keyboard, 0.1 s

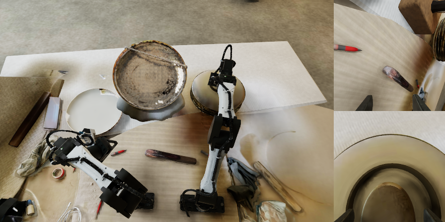R 304 819 690, 20 75 63, 95 0 -31, 79. L -230 799 302, 44 72 53, 60 -68 42, 45. Camera 986, 1 85 52, 100 -1 0

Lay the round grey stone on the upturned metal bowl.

R> a2 r7 s12 k1
